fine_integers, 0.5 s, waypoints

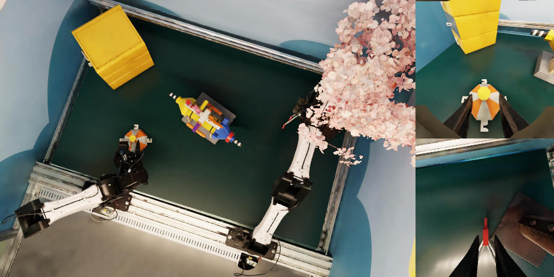R 585 -354 69, 44 -7 -90, -17 -99 0, 25. L 229 259 92, 86 27 -43, 30 -95 0, 47. Camera 173 -67 1404, 12 4 -99, 30 -95 0
58506,-35426,6895,30113,-2495,7020,2498,22872,25882,9238,-24977,-3797,-15811,4664

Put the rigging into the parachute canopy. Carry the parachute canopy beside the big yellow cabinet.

58808,-35089,5377,30124,-2446,7079,2618,23752,26275,7454,-24835,-3871,-15802,4010
